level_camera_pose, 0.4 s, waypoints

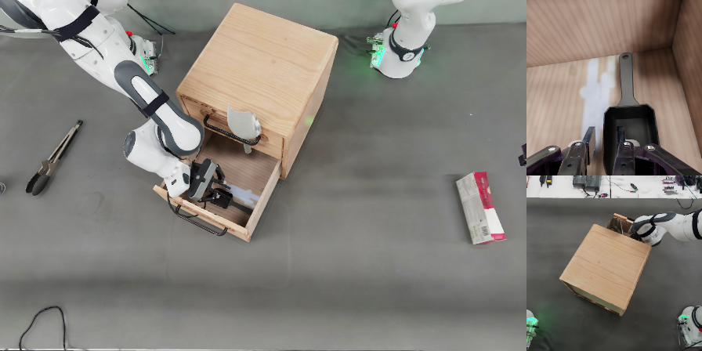R -160 996 309, 59 80 -12, -42 17 -89, 27. Camera 1043, -3 94 34, 100 3 0
R460749327559580488458517411027

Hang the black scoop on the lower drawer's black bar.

R460749327559580488457518411000
